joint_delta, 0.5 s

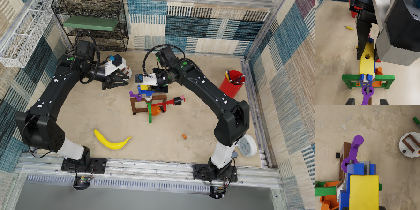R joints 39 101 98 -54 -19 -60, 315 22 231, 18 58 -79, 94 14 32, 26. L joints -9 84 82 -60 55 57, 297 121 290, 14 -85 -51, -99 -17 1, 24. Camera -184 -28 946, 49 1 -87, 6 -100 2

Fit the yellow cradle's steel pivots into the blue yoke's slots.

R485557590401454508474 L500500500500500500501
